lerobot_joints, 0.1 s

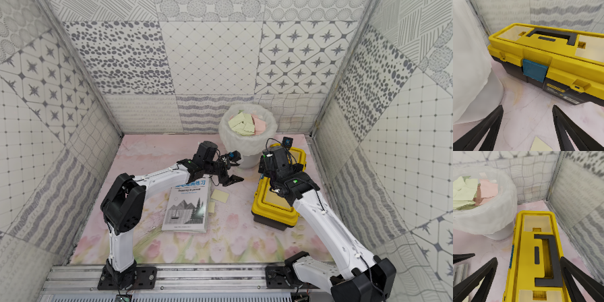R joints 25 66 66 -43 34 26, 327 -263 273, 77 -27 -58, -32 -95 2, 93. L joints -37 115 85 -5 32 28, 365 -113 165, 16 -86 -48, -99 -15 -6, 75. Camera -113 -58 887, 63 0 -77, -1 -100 0
{"right_j1.pos": 24.5, "right_j2.pos": 66.4, "right_j3.pos": 66.0, "right_j4.pos": -42.7, "right_j5.pos": 33.8, "right_j6.pos": 26.1, "right_grip.pos": 99, "left_j1.pos": -36.9, "left_j2.pos": 114.9, "left_j3.pos": 84.7, "left_j4.pos": -4.9, "left_j5.pos": 32.4, "left_j6.pos": 27.7, "left_grip.pos": 80}

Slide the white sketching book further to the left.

{"right_j1.pos": 24.5, "right_j2.pos": 66.4, "right_j3.pos": 65.9, "right_j4.pos": -42.7, "right_j5.pos": 33.8, "right_j6.pos": 26.1, "right_grip.pos": 100, "left_j1.pos": -36.6, "left_j2.pos": 116.2, "left_j3.pos": 93.8, "left_j4.pos": -36.4, "left_j5.pos": 21.8, "left_j6.pos": 39.8, "left_grip.pos": 100}
